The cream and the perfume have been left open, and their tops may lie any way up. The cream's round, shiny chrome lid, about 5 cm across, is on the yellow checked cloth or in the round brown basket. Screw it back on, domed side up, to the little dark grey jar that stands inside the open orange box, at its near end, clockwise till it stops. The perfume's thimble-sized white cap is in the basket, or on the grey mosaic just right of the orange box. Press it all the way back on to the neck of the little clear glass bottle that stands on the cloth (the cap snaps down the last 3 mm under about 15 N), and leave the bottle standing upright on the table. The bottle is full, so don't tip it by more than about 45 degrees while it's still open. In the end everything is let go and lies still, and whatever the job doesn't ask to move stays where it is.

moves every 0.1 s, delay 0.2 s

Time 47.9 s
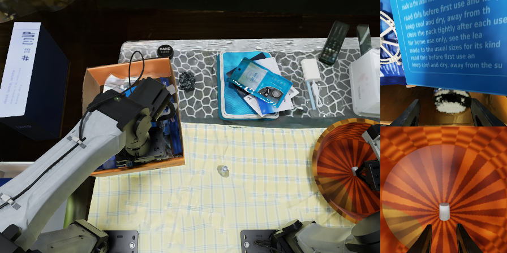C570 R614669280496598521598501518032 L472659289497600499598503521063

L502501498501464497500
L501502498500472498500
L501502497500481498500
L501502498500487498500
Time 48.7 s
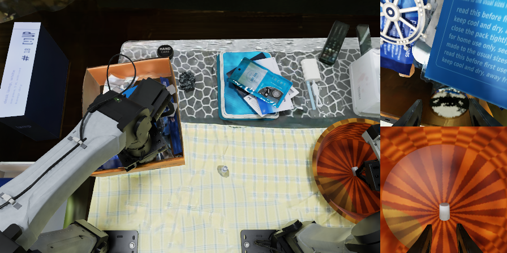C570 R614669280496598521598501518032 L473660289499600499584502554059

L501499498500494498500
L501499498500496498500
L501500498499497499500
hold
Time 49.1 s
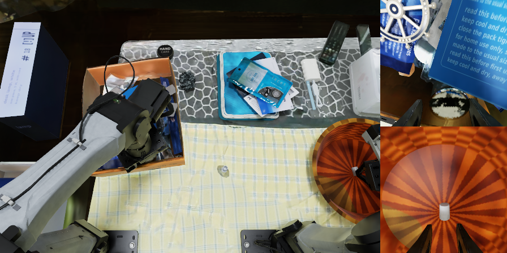C570 R614669280496598521598501518032 L472660289499600500582501557059

L501500498
hold
hold
hold
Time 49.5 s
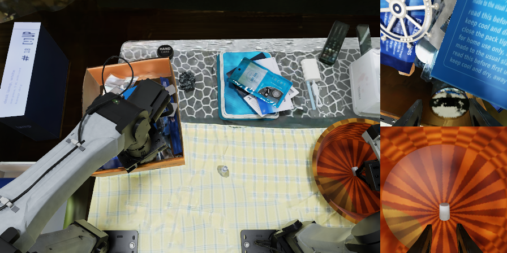C570 R614669280496598521598501518032 L472660289499600501581500559059

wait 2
L502500500499500499495
L502500500499500499495
L501500501500500499492
L501500501500500500492
L500500501500509501492
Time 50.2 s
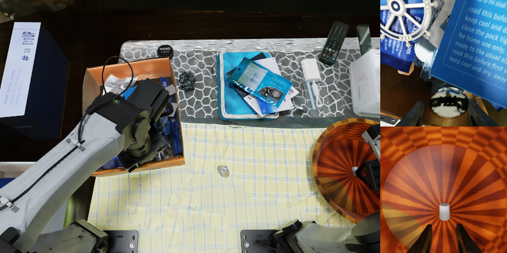C570 R614669280496598521598501518032 L473660289500600500580500559053

L498500502501518502492
L498501502501526502493
L498500502501531502495
L498500502501534502495
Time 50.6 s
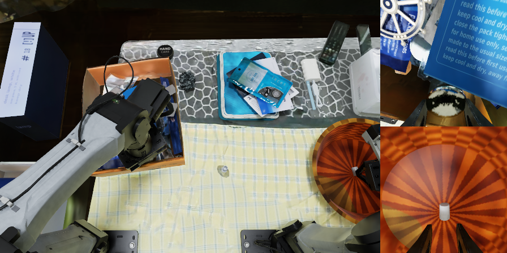C570 R614669280496598521598501518032 L474660289502600500583499556046

L498501502502536502506
L498500502502541503500
L498500502502545503500
L499500502503547503500
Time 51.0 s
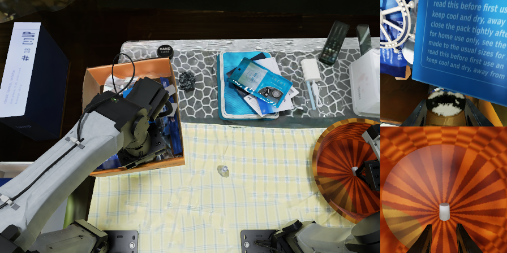C570 R614669280496598521598501518032 L474660289503600498591498542047

L499500502503549503500
L499500502503551503500
L499500502503551503500
L499500502503540504500
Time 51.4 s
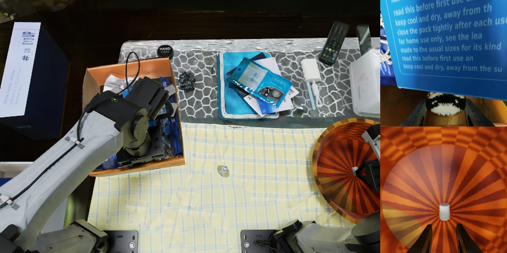C570 R614669280496598521598501518032 L474660289503600498598497517048

L498500502502529504500
L498500502502521504500
L499500502502517504500
L498500502502515504500
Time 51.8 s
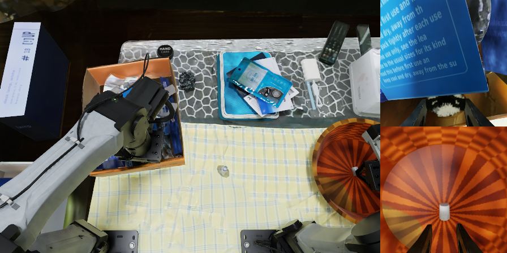C570 R614669280496598521598501518032 L474660289503600498600497491047

L499500502502515503500
L499500502502514503500
L499500502502513503500
L499500502502512502500
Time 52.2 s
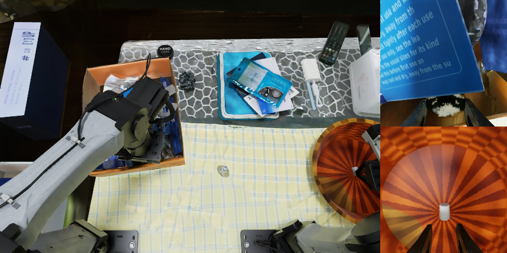C570 R614669280496598521598501518032 L474660289503600498599497488047

L499500502502511502500
L499500502502509501500
L499500502501507501500
L499500501501505501500
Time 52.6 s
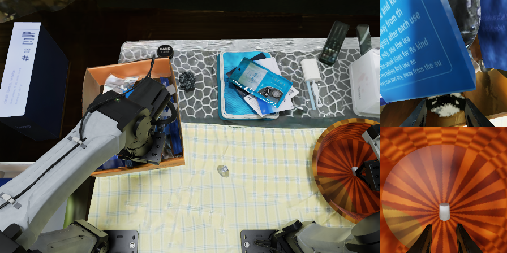C570 R614669280496598521598501518032 L474660289501600498599499483047

L499500501501504501500
L499500501501509501490
L499500501501514501490
L499500500500512500490
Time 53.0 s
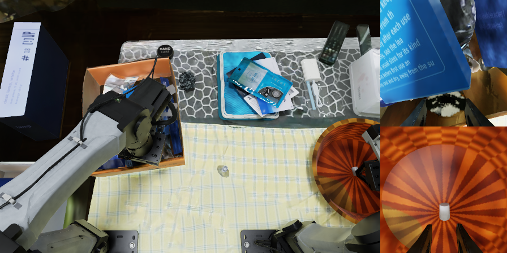C570 R614669280496598521598501518032 L474660289501600499598499479047

L499500500500511501490
L499500500500510501490
L499500501500509500490
L499500501501509500490
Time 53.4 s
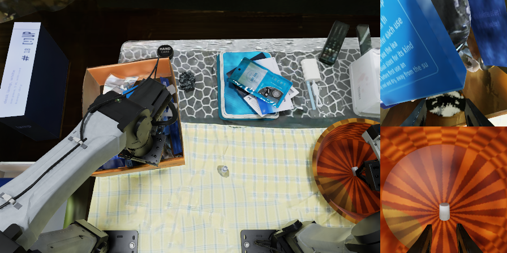C570 R614669280496598521598501518032 L474660289501600499597499476047

L499500501501514500490
L499500500500518501490
L499500500500517501490
L499500500500512500490
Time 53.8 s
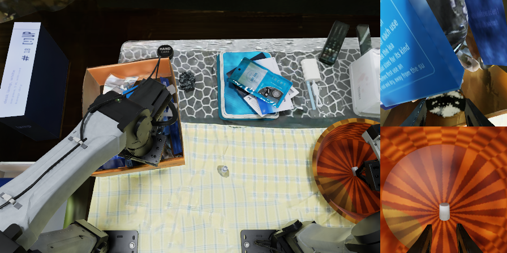C570 R614669280496598521598501518032 L474660289501600499596499472047

L499500499500507500490
hold
L498500499
L498500499
